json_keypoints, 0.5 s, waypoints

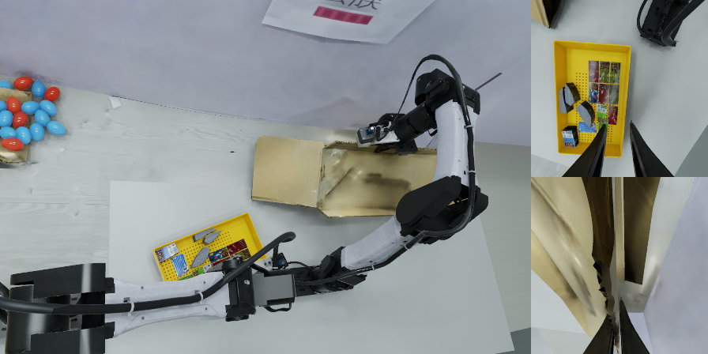R 300 -443 191, -6 2 -100, 100 8 -6, 4. L 16 -50 112, 11 -29 -95, -93 -37 0, 28. Camera -2 204 917, 27 -39 -88, -12 -92 38
{"right": {"points": [306.7, -445.5, 310.4, 287.7, -444.0, 191.3, 311.3, -442.2, 190.0]}, "left": {"points": [1.9, -14.9, 225.9, -6.9, -58.5, 111.9, 37.9, -40.5, 111.8]}}

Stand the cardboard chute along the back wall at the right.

{"right": {"points": [319.8, -452.8, 288.6, 295.4, -443.4, 171.1, 315.2, -442.1, 168.8]}, "left": {"points": [-5.1, -23.1, 202.9, -16.5, -62.2, 87.6, 28.0, -47.5, 87.8]}}
